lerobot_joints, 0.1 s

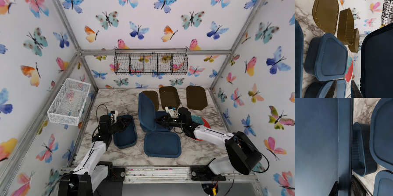R joints 34 85 40 23 -39 73, 278 4 187, 26 92 -29, -3 -29 -96, 19. L joints -4 57 25 6 40 -64, 288 178 178, 64 -68 -35, 12 -37 92, 20. Camera -122 67 906, 64 0 -77, -1 -100 0
{"right_j1.pos": 33.6, "right_j2.pos": 84.5, "right_j3.pos": 40.2, "right_j4.pos": 22.7, "right_j5.pos": -39.1, "right_j6.pos": 73.3, "right_grip.pos": 20, "left_j1.pos": -4.2, "left_j2.pos": 57.1, "left_j3.pos": 24.6, "left_j4.pos": 5.7, "left_j5.pos": 40.2, "left_j6.pos": -63.5, "left_grip.pos": 21}

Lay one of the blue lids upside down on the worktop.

{"right_j1.pos": 32.2, "right_j2.pos": 83.9, "right_j3.pos": 34.9, "right_j4.pos": 45.2, "right_j5.pos": -42.3, "right_j6.pos": 83.1, "right_grip.pos": 0, "left_j1.pos": -10.9, "left_j2.pos": 63.5, "left_j3.pos": 21.7, "left_j4.pos": 27.2, "left_j5.pos": 42.7, "left_j6.pos": -75.0, "left_grip.pos": 21}
